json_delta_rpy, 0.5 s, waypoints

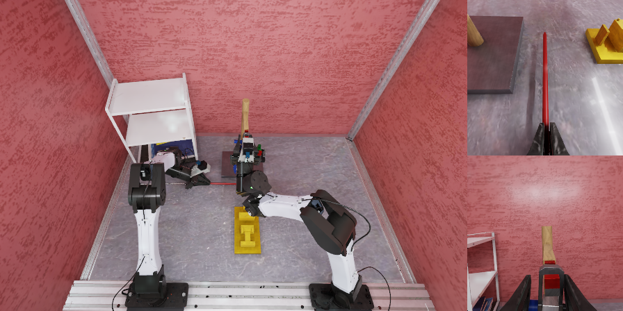R 430 16 327, 93 -2 35, -1 -100 -3, 35. L 432 171 37, -3 -85 -53, -100 1 4, 6. Camera -116 57 901, 63 0 -77, 1 -100 1

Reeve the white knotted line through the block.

{"right": {"position": {"x": -19.4, "y": -3.3, "z": 0.5}, "rotation": {"roll": 2.1, "pitch": -1.5, "yaw": -0.2}}, "left": {"position": {"x": -32.3, "y": 50.0, "z": 63.5}, "rotation": {"roll": 0.0, "pitch": -5.8, "yaw": 1.5}, "grip": 0.00}}
